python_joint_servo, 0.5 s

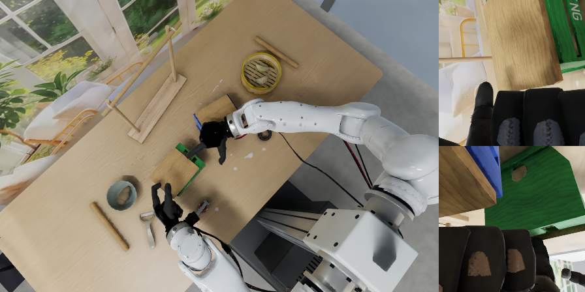R joints -65 -61 43 -86 -50 -21 15, 431 12 104, -39 52 -75, -83 -55 5, 88, tips -46 -103 178, -38 -223 183, 3 -140 115, 13 -136 104, 23 -130 90. L joints 110 -75 -93 -117 -4 42 -3, 443 199 178, 64 -77 7, 48 32 -82, 54, tips -42 120 185, -40 195 187, -9 137 114, 2 136 103, 13 133 91. Camera 287 129 1130, 12 -16 -98, -75 -66 1
right.servo_j([-1.141, -1.066, 0.753, -1.498, -0.874, -0.362, 0.260])
right.gripper.move(0.088)
right.move_thumb(-0.046, -0.103, 0.178)
right.move_index(-0.038, -0.223, 0.183)
right.move_middle(0.003, -0.140, 0.115)
right.move_ring(0.013, -0.136, 0.104)
right.move_little(0.023, -0.130, 0.090)
left.servo_j([1.915, -1.311, -1.616, -2.050, -0.069, 0.734, -0.059])
left.gripper.move(0.054)
left.move_thumb(-0.042, 0.120, 0.185)
left.move_index(-0.040, 0.195, 0.187)
left.move_middle(-0.009, 0.137, 0.114)
left.move_ring(0.002, 0.136, 0.103)
left.move_little(0.013, 0.133, 0.091)

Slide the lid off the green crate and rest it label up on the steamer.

right.servo_j([-1.134, -1.101, 0.737, -1.490, -0.888, -0.337, 0.274])
right.gripper.move(0.090)
right.move_index(-0.038, -0.222, 0.183)
left.gripper.move(0.057)
